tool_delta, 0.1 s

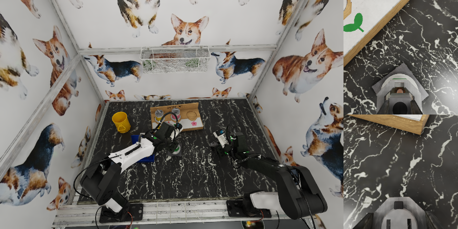R 247 824 443, -42 67 61, 84 4 54, 53. L 4 775 439, 40 80 45, 75 0 -66, 23. Camera 878, -1 77 64, 100 1 0

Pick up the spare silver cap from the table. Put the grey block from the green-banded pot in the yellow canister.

R546485484515508531488 L522496463501497499489
